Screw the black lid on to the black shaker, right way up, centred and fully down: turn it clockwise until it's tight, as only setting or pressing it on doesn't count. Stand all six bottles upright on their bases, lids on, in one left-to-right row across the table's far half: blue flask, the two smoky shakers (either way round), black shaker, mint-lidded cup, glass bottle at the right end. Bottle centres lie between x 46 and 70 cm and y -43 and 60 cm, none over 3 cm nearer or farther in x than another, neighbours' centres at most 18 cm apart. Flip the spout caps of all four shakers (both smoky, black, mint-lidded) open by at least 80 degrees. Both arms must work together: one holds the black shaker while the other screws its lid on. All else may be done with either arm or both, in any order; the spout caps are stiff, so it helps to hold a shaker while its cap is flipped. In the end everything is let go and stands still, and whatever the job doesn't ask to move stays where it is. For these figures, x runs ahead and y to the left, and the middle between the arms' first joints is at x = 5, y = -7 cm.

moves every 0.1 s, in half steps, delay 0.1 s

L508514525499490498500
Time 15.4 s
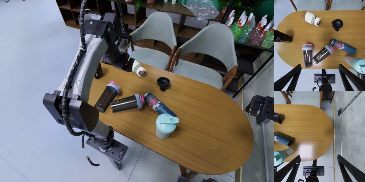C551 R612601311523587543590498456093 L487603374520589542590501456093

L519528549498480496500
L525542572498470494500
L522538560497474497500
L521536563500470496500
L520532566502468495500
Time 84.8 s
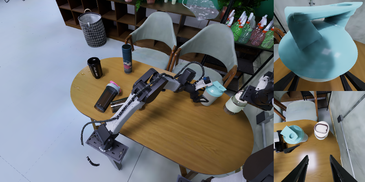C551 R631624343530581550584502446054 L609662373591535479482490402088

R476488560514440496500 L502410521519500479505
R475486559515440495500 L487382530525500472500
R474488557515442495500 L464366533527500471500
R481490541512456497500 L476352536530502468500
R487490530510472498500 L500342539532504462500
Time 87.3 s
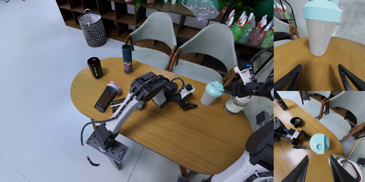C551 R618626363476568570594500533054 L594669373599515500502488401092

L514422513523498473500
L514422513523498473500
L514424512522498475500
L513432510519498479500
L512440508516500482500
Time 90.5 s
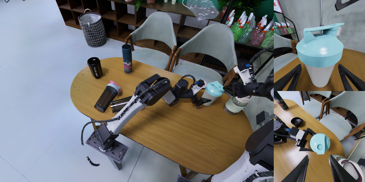C551 R618626363475567570594501533054 L610656374600500501501500400092

L520548496494498507500
L518550497494500507500
L514552498494500507500
L513550499494500507500
L508548499494500507500
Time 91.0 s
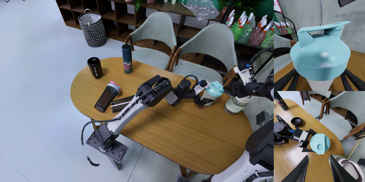C551 R618626363475567569594501533054 L613657374600500502502500400092

L506546498494500507500
L505544496496500506460
L505544496496500506460
L506544498496500506467
L503544497496500506467
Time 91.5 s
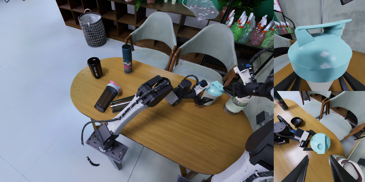C551 R618626363475567569594501533054 L614657374600500502502500400080

L500544496494500507467
L496546495493500509490
L496548495493498509490
L497552497492498512490
L497556497492498512490
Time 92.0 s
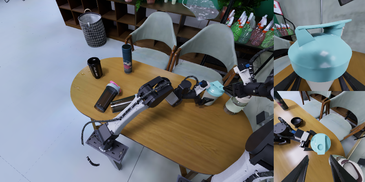C551 R618626363475567569594501533054 L615657374600497502502502400080

L497556497490500513490
L497556497491500515490
L497556497491500515490
L495556498489500516490
L495556498489500516490
L494556496489500516490
L495554498489500516490
L495554498489500516490
L495554498489500516490
L495552498491500515490
L494552496491500515490
L494552496491500515490
L495552498491500515490
L494554496491500515490
L494552496491500515490
L494552496491500515490
L500500500500500500490
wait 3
L502508499495500509490
L504514500491500515490
L504516500489500516490
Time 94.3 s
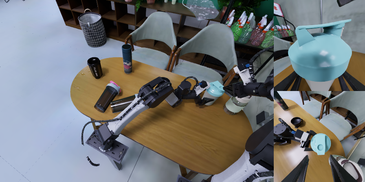C551 R618626363475567569594501533054 L615657374600495502502502400080

L502516499491500515490
L499514498493500514490
L499514498493500514490
L498514496492500512490
L497514497494500511490
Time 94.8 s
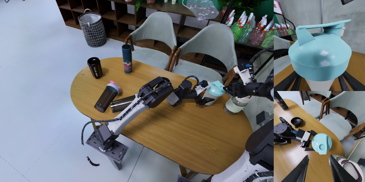C551 R618626363475567569594501533054 L616657374600497502502501400080

L497514497494500511490
L497514497494500511490
L497514497494500511490
L497514497494500511490
L497514497494500511490
L497514497494500511490
L497514497494500511490
L497514497494500511490
R501518517499502494500 L497514497494500511490
R503538532499502487500 L497514497494500511490
R506536530499504487500 L497514497494500511490
R500536530501502491500 L497514497494500511490
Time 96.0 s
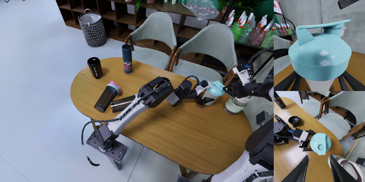C551 R619628364478568569595498532054 L616657374600497502502501400080

R501532528 L497514497494500511490
R501526523 L497514497494500511490
R501524522 L497514497494500511490
R499520518 L497514497494500511490
R496516515 L497514497494500511490
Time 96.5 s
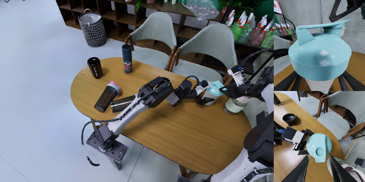C551 R619634368480569570595495532054 L616657374600497502502501400080

R497512512 L497514497494500511490
R495510509 L497514497494500511490
R495508509498500501495 L497514497494500511490
R494508507498500501495 L497514497494500511490
R494508507498500501495 L497514497494500511490
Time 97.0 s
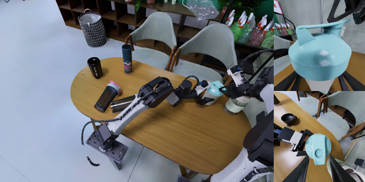C551 R619634369481569570595494532052 L616657374600497502502501400080

R496504506498500501495 L497514497494500511490
R500502504500500500495 L497514497494500511490
R501498502500500500495 L497514497494500511490
R501496502502500499495 L497514497494500511490
R501494502502500499495 L497512497494500511490
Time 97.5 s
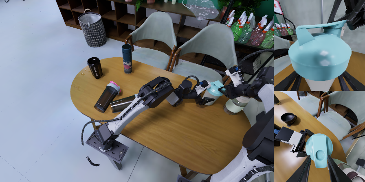C551 R618636369480570569595495532043 L616657374600497502502501400080

R501494502502500499495 L497514497494500511490
R501494502502500499495 L497514497494500511490
R500496500500498500495 L497514497494500511490
R497496499501498502495 L497514497494500511490
R496496500501498502495 L497514497494500511490
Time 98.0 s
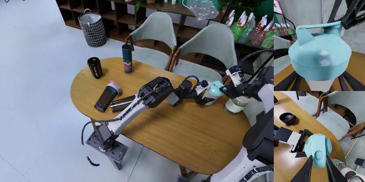C551 R619636370482570570595494531034 L616657374600498502502501400080

R495496498501498502495 L497514497496500511490
R495496498501498502495 L497514497495500509490
R495496498501498502508 L498512496496502506490
R493484503 L499512498
R491474508 L499512498
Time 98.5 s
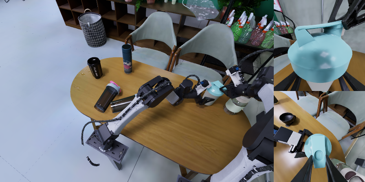C551 R619636370482570569595494531033 L616657374600501503503500400080

R488462518 L499512498
R484452529 L499512498
R483456527 L499512498
R484462524509498501500 L499512498
R485470522511498500500 L499512498
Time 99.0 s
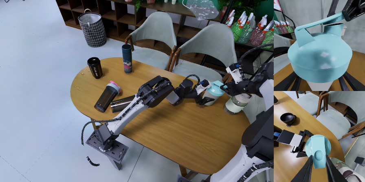C551 R619633370481572566595496531033 L616657374600501503503499400080

R487474521511498500500 L499512498
R487474521511498500500 L499512498
R487474521511498500500 L499512498
R487474521511496500500 L499512498
R488476518511496500500 L499512498
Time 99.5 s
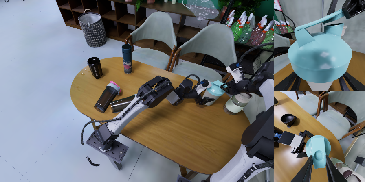C551 R619633371482572567595497530033 L616657375600501503503499400080

R489478516508496499500 L499512498
R490482513508496499500 L500512496
R493486509506496499500 L500512496
R495490504504496500500 L501512493
R496492502 L501512493
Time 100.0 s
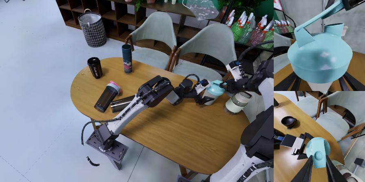C551 R618631373482570569595495530033 L615657375600501504504498400080

R496496500 L501512493
L501512493
L501512493
R498502496 L501512493
R499504494 L501512493
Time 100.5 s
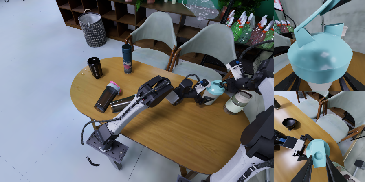C551 R618630374481569570595495531033 L615657375600501504504498400080

R499504494 L501512493
R499504494 L501512493
R499504494 L501512493
R499504494 L501512493
R499506494497500499514 L501512493
R499504494497500499511 L501512493
R503506492496502500505 L501512493
R513510490495506498500 L501512493
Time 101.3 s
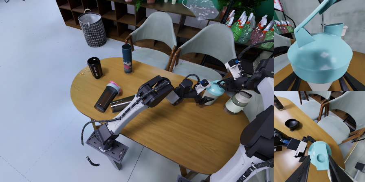C551 R616629375478567571594495534045 L615657375600501503503499400080

R513510490493506499500 L501512493
R512510488493506499500 L501512493
R511510491493506499500 L501512493
R509508492496506500500 L501512493
R508506494496506500500 L501512493
R508506494496504500495 L502512495
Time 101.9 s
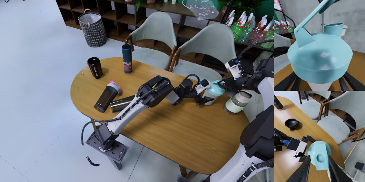C551 R616629374479568570594495533044 L615657375600502503503500400080

R508506494496504500495 L501512493
R507506495496504500495 L502512495
R505506496496504502495 L500512496
R505506496498502501495 L500512496
R503504497498502501495 L502512495
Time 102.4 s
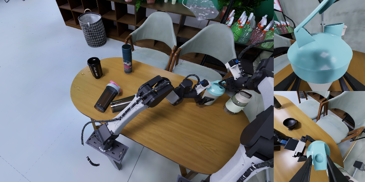C551 R617629374481568570594493532036 L615657375600502503503500400080

R501504497499502503495 L500512496
R499504498499502503495 L500512496
R499504498499502503495 L500512496
R499504498499500503495 L500512496
R495494513499500503508 L500512496
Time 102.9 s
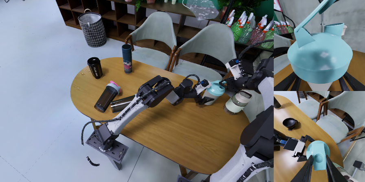C551 R617629374481568570594493532033 L615657375600502503503500400080

R488484527 L500512496
R483478542 L500512496
R477478558 L500512500
R478480555505498502500 L499512498
R477486562509496501500 L499512498
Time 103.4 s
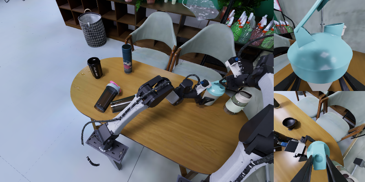C551 R617628376482572567595496530034 L616657374600502502502500400080

R474492566511496500500 L499512498
R475496569513494499500 L499512498
R477500562513492499500 L499512498
R477506562513492499500 L499512498
R478512560513492499500 L501512497
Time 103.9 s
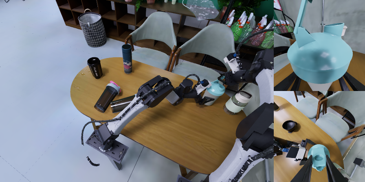C551 R616626379483573567596496528034 L616657375600502503503498400080

R479516562511492500500 L501512497
R478520564511492500500 L500512496
R478524564511492500500 L501512497
R480528559510492498500 L500512496
R482528554508492499500 L500512496
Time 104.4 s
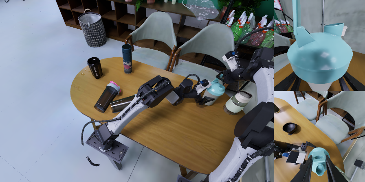C551 R614625382483571568596496528034 L616657375600502503503498400080

R485528550508492499500 L500512496
R485528546506492499500 L500512496
R486530543506492499500 L500512496
R486530543506492499500 L500512496
R485528541506492499500 L500512496
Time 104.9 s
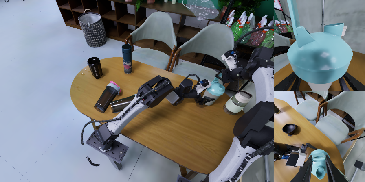C551 R614625384483571569596496529034 L616657375600502503503498400080

R489528535504494498500 L500512496
R495526524 L500512496
R499520509 L500512496
R505512496 L500512496
R506506489 L500512496
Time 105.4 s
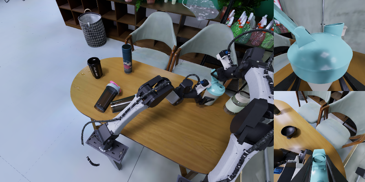C551 R611628390480568571594494532034 L616657375600502503503498400080

R508504488 L500512496
R508504488 L501512497
R506504489 L501512497
R506504489 L499512498
R506502489 L499512498
R507502491 L499512498
R505500491 L499512498
R501500493 L499512498
R501500493 L499512498
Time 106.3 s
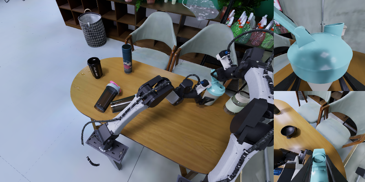C551 R611628390480568570594494532034 L616657375600502503503499400080

R502500495 L499512498
R500500496 L499512498
R500500496 L499512498
R500500496 L499512498
R500500496 L499512498
R500500496 L499512498
R500500496 L499512498
R498498496 L499512498
R498500496 L499512498
R498500496500500500490 L500504500
L499498498
L499498498498500501514
L500498500497500499505
hold
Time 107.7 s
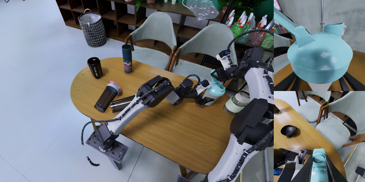C551 R611628390480569570594494532033 L615661374600507502502497400084

L509444507509500481500
R502500506 L513414510514500472500
R501498506 L513416510514500472500
R501498506 L513416510514500472500
R501498506 L512418512514498472508
R501498506 L514418512514498472508
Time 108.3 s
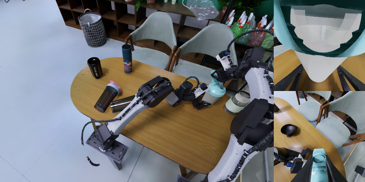C551 R611629389481570569594494533033 L614667373599514501502492400086

R501498506 L512418512514498472506
R502500504 L511418510515500474500
R500500504 L513418510515500474500
L513420510515500474500
R500502504501500502526 L487414510515500474500
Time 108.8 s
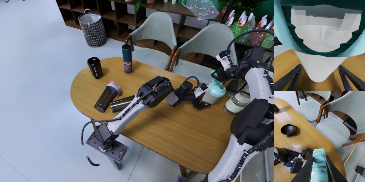C551 R611629389481569569595494532033 L614667373599514501502492400092

R500504504501498502526 L460408509515500474500
R501500506503498501518 L433404507516500476500
R506488513507498497500 L419388509517500473500
R507484517509498496500 L428376516520500470500
R510462502509498496500 L433378511521500484500
